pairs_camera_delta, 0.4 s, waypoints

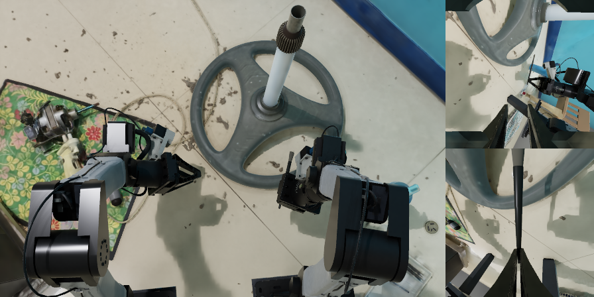R 143 119 1024, -36 24 90, 89 37 26, 6. L -68 62 972, 82 8 56, 54 -39 -74, 32. Camera 1145, 0 -23 -97

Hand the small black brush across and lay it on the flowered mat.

R: position x=-135 y=-10 z=-44 rotation rx=+1.6 ry=-27.1 rz=-13.0 grip=-6 | L: grip=+1
